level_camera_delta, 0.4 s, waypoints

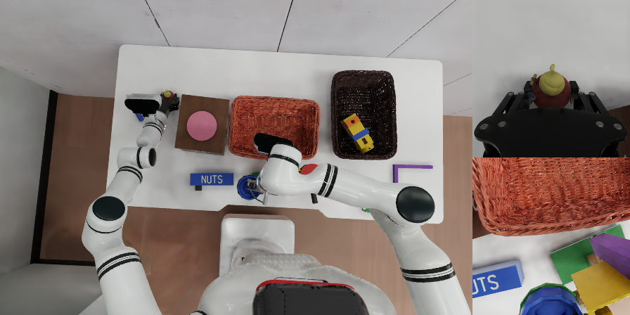R 69 807 -35, -4 98 -18, 98 0 -21, 4. L -245 917 285, 2 71 71, 100 0 -3, 41. Camera 955, -1 100 8, 100 1 0

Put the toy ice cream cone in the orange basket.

R500499505501485500496 L500501500500499499459
